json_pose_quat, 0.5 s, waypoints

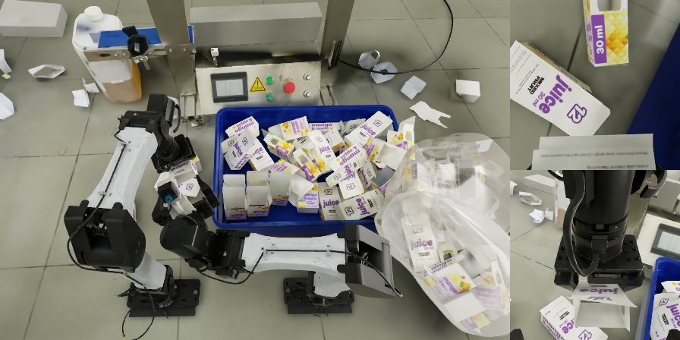R 204 143 273, 91 38 -19, 41 -90 17, 94. L 339 181 176, 21 -9 -97, 39 -91 17, 67. Camera -87 -17 875, 49 -3 -87, -2 -100 2
{"right": {"position": [0.204, 0.143, 0.273], "rotation": [0.071, -0.740, -0.215, -0.633], "gripper": 0.094}, "left": {"position": [0.339, 0.181, 0.176], "rotation": [0.066, 0.972, 0.207, 0.095], "gripper": 0.067}}

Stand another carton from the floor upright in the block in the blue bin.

{"right": {"gripper": 0.095}, "left": {"position": [0.333, 0.186, 0.180], "rotation": [0.053, 0.971, 0.214, 0.093], "gripper": 0.066}}
